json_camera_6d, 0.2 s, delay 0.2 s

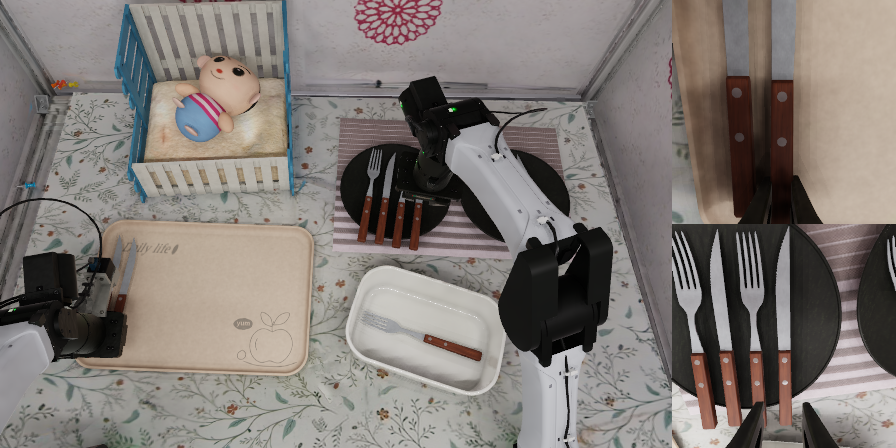R 149 -49 884, 1 31 95, 98 18 -7, 29. L -366 181 839, -2 23 97, 100 4 1, 14. Camera 858, 3 -45 -89
{"right": {"position": [0.149, -0.049, 0.884], "rotation": [0.194, -0.934, 0.299, 0.981, 0.182, -0.068], "gripper": 0.029}, "left": {"position": [-0.366, 0.181, 0.839], "rotation": [0.041, -0.972, 0.233, 0.999, 0.044, 0.008], "gripper": 0.014}}

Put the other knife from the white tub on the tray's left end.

{"right": {"position": [0.149, -0.049, 0.884], "rotation": [0.194, -0.934, 0.300, 0.981, 0.182, -0.066], "gripper": 0.028}, "left": {"position": [-0.366, 0.179, 0.838], "rotation": [0.039, -0.974, 0.223, 0.999, 0.042, 0.010], "gripper": 0.029}}
